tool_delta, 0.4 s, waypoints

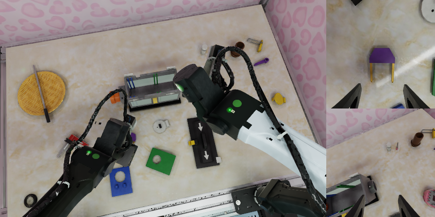R 111 560 256, 5 68 73, 97 14 -20, 48. L -131 725 73, 11 96 25, 92 0 -40, 60. Camera 767, 0 96 28, 100 0 0

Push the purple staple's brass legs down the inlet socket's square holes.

R500500500500500500499 L507499520500502500501
